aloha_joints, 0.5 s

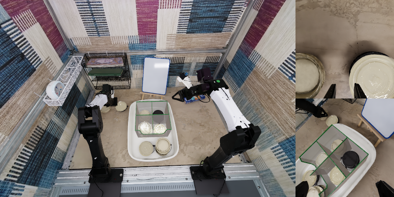R joints 9 93 102 -63 -38 -17, 372 -144 311, 34 68 -64, 69 -65 -32, 92. L joints 3 119 91 -35 1 2, 503 325 75, 45 0 -89, 1 -100 0, 27. Camera -138 43 891, 64 0 -77, -3 -100 -2
[0.045, 2.077, 1.596, -0.607, 0.015, 0.029, 0.29, 0.155, 1.624, 1.775, -1.100, -0.672, -0.299, 0.99]

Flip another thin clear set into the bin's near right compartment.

[0.031, 2.104, 1.497, -0.447, 0.006, 0.023, 0.28, 0.155, 1.622, 1.776, -1.102, -0.671, -0.299, 1.00]
